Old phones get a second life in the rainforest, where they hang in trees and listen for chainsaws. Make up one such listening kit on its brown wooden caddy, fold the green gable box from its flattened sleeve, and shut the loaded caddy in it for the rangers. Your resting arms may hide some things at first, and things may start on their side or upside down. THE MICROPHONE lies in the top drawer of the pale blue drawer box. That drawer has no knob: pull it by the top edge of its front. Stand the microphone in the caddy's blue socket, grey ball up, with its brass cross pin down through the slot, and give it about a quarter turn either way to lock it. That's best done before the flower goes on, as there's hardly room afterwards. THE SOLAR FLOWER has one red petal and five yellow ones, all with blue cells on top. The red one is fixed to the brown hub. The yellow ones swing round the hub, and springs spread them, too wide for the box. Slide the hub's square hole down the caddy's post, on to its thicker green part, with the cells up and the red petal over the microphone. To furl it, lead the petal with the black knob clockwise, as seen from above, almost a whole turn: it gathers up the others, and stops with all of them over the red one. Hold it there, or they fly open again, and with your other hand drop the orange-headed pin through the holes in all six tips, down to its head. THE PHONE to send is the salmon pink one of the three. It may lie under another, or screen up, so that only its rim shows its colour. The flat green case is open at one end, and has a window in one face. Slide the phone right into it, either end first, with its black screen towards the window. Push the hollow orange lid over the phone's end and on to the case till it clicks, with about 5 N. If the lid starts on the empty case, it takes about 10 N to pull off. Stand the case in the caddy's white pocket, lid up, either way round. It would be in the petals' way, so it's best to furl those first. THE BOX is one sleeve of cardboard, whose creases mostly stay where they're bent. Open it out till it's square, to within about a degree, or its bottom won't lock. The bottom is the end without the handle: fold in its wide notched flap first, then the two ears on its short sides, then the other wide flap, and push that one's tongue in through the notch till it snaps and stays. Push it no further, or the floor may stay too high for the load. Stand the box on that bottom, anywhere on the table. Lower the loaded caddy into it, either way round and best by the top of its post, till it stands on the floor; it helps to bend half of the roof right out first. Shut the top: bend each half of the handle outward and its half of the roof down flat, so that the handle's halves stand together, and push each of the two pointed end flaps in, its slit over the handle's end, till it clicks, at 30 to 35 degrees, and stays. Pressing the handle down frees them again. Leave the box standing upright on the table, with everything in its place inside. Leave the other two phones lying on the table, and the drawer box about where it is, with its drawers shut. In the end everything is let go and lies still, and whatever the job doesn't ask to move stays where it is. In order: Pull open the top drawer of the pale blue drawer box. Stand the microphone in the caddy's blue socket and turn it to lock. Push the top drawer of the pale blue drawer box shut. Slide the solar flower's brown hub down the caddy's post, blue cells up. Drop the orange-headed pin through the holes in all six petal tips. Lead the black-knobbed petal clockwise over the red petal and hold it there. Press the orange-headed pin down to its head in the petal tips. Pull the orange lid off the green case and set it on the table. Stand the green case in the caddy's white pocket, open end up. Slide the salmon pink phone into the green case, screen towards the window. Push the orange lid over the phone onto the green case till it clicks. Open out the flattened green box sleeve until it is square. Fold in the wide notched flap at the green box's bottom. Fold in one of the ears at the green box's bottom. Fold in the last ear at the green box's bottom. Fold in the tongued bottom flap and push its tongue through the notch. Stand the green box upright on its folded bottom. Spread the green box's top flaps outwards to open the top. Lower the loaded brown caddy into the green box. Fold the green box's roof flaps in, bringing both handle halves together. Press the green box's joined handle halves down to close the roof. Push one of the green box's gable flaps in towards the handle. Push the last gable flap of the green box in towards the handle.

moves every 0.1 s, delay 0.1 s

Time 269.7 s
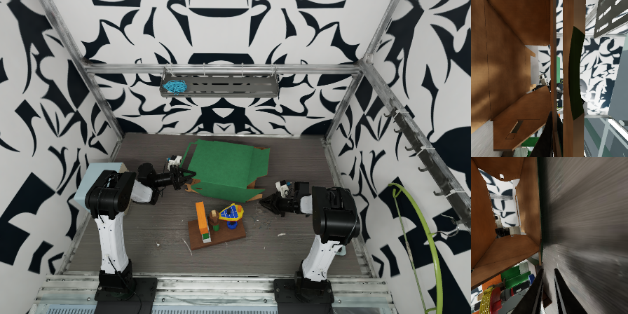C551 R528722362420550533548587487015 L459696382598500521500400501002

R500492508503500502500 L502501499
R505491505502500502500 L502501499
R511490501 L502501499
R515490498 L502501499
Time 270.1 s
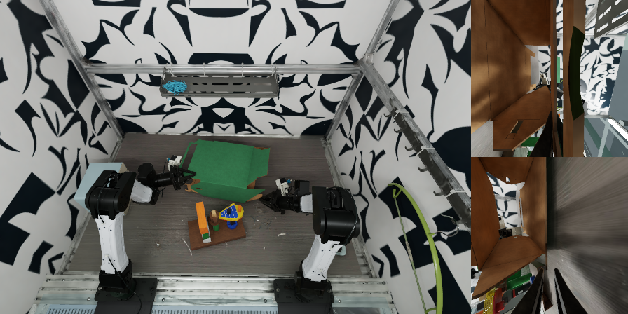C551 R529720364420548535548587490015 L459696382598500521500400501002

R519489496 L502501499
R512490494
R505491493
R503491506
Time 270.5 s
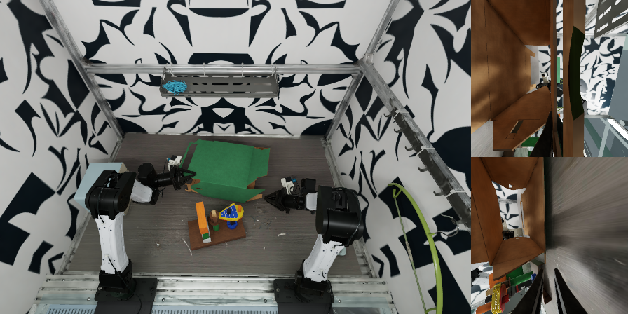C551 R534719364420548536547587489015 L459696383598500521500400501002

R506491521
R504488531500499502500
R500491530497499504500
R488492518493500507500
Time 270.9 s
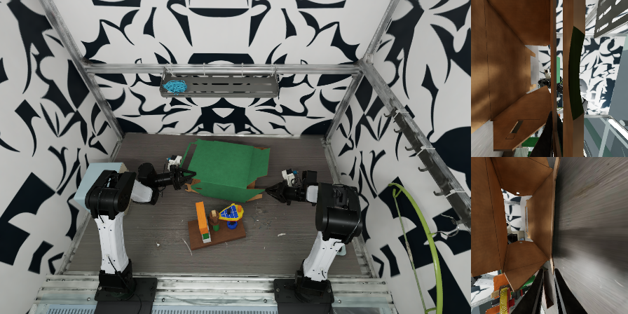C551 R535714373419546537547588493015 L459696383598500521500400501002

R479489513491500509500
R471485510491500511500
R468482513492500511500
R479487510494501509500
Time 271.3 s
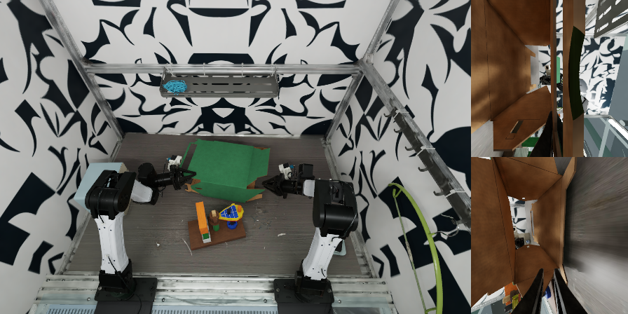C551 R530710379416542535541590489015 L459696383598500521500400501002

R489493506495501506500
R499498494496498501500
R502501483496493497500
R504501474495489494500
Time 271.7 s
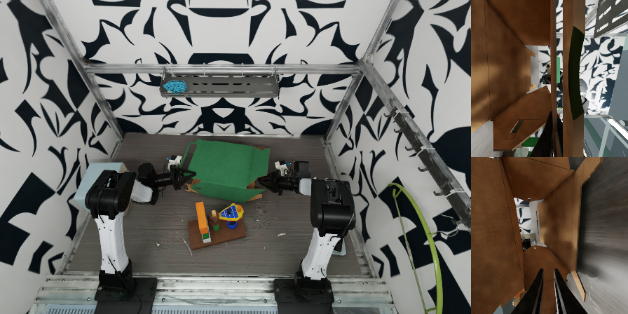C551 R526708380414540533537592486015 L459696383598500521500400501002

R505501468495487492500
R505500464496488492500
R506500462496489493500
R506499462497493494500
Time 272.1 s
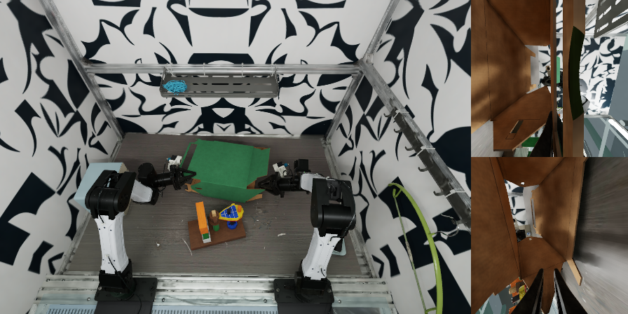C551 R526708374414545522544589488015 L459696383598500521500400501002

R505497465498495496500
R504498473498498497500
R504501480497499497500
R513503498497500497485
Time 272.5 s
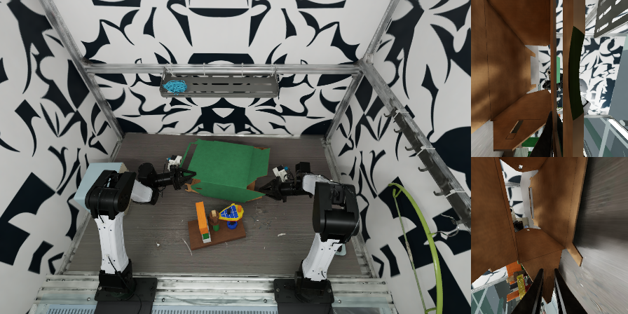C551 R527707367414547518546588491015 L459696383598500521500400501002

R523503512497501497485
R522503513498502497500
R521510519496505497500
R517515518494509496500
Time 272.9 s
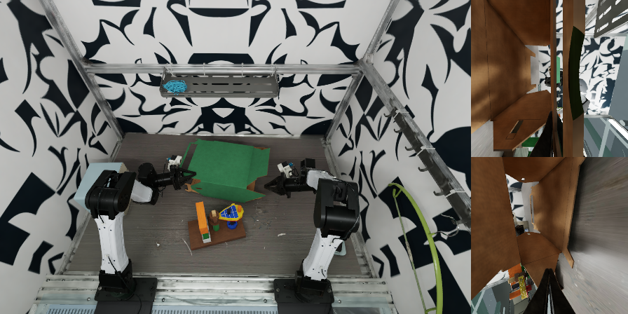C551 R532706372415547522547588492000 L459696383598500521500400501002

R520517529493512496500
R520517536494515495500
R520516543495517494500
R518516545495518494500
